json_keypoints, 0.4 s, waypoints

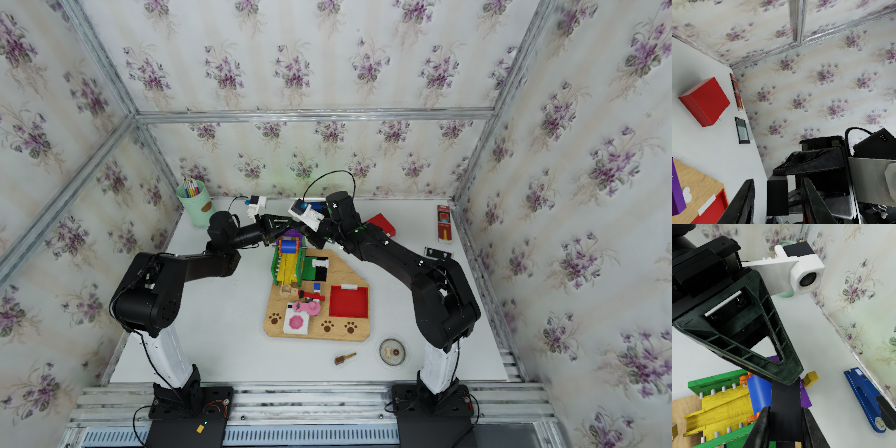R 412 37 230, 46 76 -45, 89 -41 21, 20. L 427 75 232, 38 -93 2, -27 -9 96, 32. Camera -127 -60 887, 64 -1 -77, -1 -100 0
{"right": {"points": [356.6, -54.2, 284.9, 394.3, 45.5, 226.2, 429.6, 29.2, 234.6]}, "left": {"points": [381.8, 186.1, 229.3, 419.7, 72.5, 256.8, 434.0, 77.2, 206.7]}}

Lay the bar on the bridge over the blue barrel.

{"right": {"points": [356.6, -54.1, 285.8, 402.9, 41.7, 229.5, 420.6, 33.5, 233.7]}, "left": {"points": [382.2, 181.2, 228.6, 419.6, 67.5, 256.0, 433.7, 72.1, 205.8]}}
